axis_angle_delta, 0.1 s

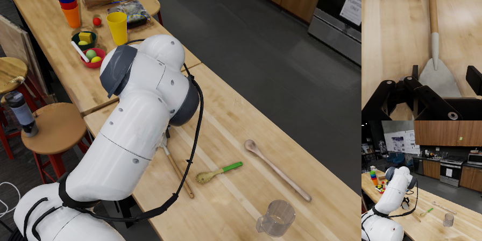R 422 253 19, -27 -68 -68, -94 34 4, 70. Camera -12 -292 919, 46 47 -75, 71 -71 0

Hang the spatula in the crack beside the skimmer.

position: 0.6 -0.1 -0.5; rotation: 0.07 -0.92 0.39 2.5; gripper: 7.1
